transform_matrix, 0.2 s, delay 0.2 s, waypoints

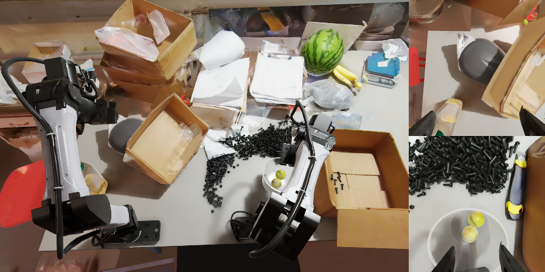R 186 -330 141, 28 -6 -96, -21 -98 0, 47. L 273 280 312, 48 2 -88, 3 -100 -1, 92. Camera -177 -34 865, 55 0 -83, -3 -100 -2
right matrix: 0.937 -0.207 0.282 0.186 -0.199 -0.978 -0.056 -0.330 0.288 -0.004 -0.958 0.141; gripper: 0.047
left matrix: 0.879 0.028 0.476 0.273 0.020 -1.000 0.022 0.280 0.477 -0.010 -0.879 0.312; gripper: 0.092

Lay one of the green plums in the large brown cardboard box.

right matrix: 0.663 -0.694 0.280 0.161 -0.650 -0.720 -0.245 -0.307 0.371 -0.019 -0.928 0.120; gripper: 0.048
left matrix: 0.879 0.027 0.477 0.273 0.019 -1.000 0.022 0.280 0.477 -0.010 -0.879 0.312
